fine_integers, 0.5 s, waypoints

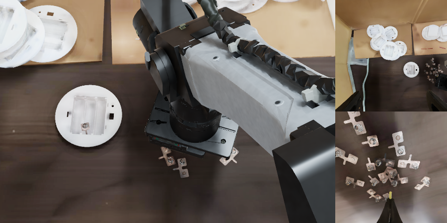R 226 -39 33, -3 -1 -100, -31 -95 2, 1. L 279 197 324, 50 2 -87, 0 -100 -3, 93. Camera -1 -1 712, 38 -1 -93, 0 -100 1
22567,-3945,3298,30925,-4885,-507,132,27941,19737,32389,-30125,155,-8032,9320

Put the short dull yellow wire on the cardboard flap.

23022,-3841,4295,31113,-4703,-193,0,27932,19727,32392,-30130,157,-8031,9320
